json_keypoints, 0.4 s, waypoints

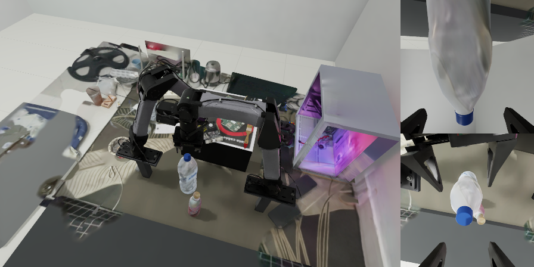R -17 43 405, 6 6 -100, 21 -98 -4, 51. L 36 68 303, -88 -31 -35, 33 -95 1, 91. Camera -456 -140 1083, 60 19 -78, 30 -95 0
{"right": {"points": [-24.9, 36.0, 524.5, -24.9, 77.6, 406.5, -9.9, 8.6, 403.4]}, "left": {"points": [142.3, 105.3, 345.1, 54.4, 15.8, 303.3, 18.2, 120.8, 301.9]}}

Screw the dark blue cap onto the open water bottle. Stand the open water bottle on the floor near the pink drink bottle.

{"right": {"points": [-29.9, 39.3, 522.7, -32.0, 80.2, 404.4, -16.2, 10.4, 401.6]}, "left": {"points": [147.4, 106.7, 343.9, 57.0, 19.0, 303.0, 22.8, 125.6, 303.4]}}
